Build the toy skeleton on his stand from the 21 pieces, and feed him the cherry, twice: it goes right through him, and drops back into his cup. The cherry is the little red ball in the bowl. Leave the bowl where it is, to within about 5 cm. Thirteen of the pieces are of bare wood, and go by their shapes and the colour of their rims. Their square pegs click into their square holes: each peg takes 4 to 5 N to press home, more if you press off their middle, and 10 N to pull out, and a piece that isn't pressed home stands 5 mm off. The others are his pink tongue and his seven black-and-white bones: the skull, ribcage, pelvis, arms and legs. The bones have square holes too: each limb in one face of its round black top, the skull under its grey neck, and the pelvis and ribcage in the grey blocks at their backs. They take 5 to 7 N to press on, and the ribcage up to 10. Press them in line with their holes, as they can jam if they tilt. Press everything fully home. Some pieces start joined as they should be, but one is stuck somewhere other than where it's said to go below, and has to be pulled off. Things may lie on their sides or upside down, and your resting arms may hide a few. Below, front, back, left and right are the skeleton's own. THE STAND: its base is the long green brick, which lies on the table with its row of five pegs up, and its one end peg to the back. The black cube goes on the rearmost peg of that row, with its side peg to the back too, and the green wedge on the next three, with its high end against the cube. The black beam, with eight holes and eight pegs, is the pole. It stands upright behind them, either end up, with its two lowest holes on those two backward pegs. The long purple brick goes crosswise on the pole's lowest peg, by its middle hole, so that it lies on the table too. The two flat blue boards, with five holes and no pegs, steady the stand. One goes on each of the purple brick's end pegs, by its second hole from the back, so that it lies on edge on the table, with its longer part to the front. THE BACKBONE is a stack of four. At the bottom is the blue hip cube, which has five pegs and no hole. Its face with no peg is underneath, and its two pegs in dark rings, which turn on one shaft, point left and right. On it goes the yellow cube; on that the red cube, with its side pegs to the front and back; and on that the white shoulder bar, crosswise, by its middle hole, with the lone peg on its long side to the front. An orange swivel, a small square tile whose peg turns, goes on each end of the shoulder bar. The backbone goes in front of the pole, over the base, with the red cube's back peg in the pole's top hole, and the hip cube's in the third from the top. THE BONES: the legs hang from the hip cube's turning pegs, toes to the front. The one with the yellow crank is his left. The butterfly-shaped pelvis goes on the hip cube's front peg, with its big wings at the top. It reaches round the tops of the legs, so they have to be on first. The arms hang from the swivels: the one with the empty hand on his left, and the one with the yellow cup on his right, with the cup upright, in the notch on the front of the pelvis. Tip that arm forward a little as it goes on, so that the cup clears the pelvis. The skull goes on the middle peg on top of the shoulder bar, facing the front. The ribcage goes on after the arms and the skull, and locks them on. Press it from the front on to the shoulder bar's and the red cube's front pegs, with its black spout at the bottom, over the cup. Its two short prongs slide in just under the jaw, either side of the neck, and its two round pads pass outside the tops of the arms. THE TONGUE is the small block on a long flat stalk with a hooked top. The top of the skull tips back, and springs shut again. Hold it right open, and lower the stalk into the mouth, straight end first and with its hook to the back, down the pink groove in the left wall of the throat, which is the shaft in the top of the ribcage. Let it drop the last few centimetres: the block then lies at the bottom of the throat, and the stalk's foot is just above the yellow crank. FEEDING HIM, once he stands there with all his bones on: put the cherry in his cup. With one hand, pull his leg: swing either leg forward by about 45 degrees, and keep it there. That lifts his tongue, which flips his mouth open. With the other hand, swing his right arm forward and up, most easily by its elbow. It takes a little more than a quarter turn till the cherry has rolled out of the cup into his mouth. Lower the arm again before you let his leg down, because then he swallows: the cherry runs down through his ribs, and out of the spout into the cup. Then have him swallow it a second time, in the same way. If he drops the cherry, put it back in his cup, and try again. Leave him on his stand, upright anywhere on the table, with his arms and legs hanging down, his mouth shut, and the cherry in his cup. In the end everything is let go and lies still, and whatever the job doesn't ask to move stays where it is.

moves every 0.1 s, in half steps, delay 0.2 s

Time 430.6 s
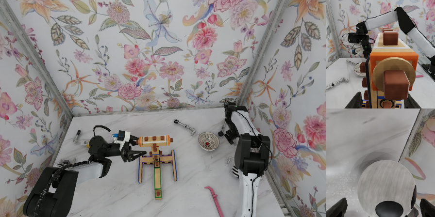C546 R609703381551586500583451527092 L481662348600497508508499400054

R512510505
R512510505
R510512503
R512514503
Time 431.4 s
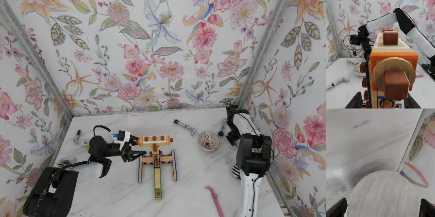C546 R613707382551586502582450526092 L481662348600497508508499400054

R500506498
R500506498
R500506498
R500504498
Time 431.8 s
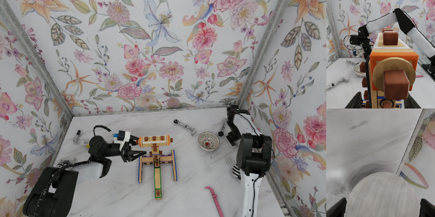C546 R613707382551586502582450526092 L481662348600497508508499400054

R500504498
R500504498
R500504498
R500504498
R500504498
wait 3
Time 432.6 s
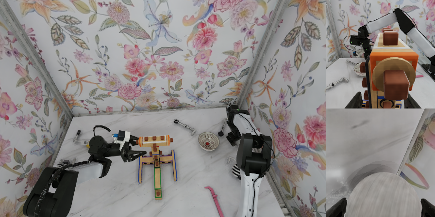C546 R613707382551586502582450527092 L481662348600497508508499400054

R500502500498500500460
R500502500498500500460
R498504500498500500460
R500502500498500500460
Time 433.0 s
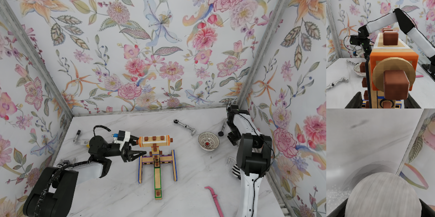C546 R613707382552586502582450528080 L481662348600497508508499400054

R500502500500500500460
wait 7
R498478500
R498454498
R484428495500492502490
R468404496504484502490
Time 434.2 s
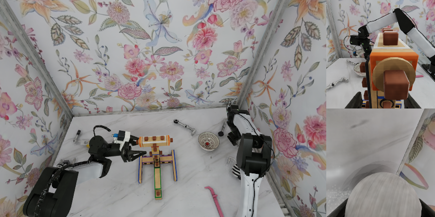C546 R613707382552586501582450528080 L481662348600497508508499400054

R451412489508474502490
R441418486514468503490
R437436488516468505490
R448460503516474505490
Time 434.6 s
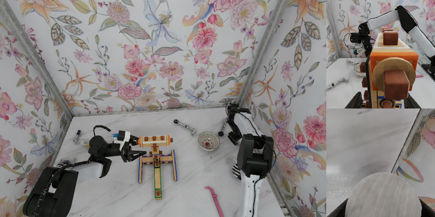C546 R609700377551586502580452536080 L481662348600497508508499400054

R461478512518478505490
R467486510516482503490
R469480510516484503490
R473468518518486503490
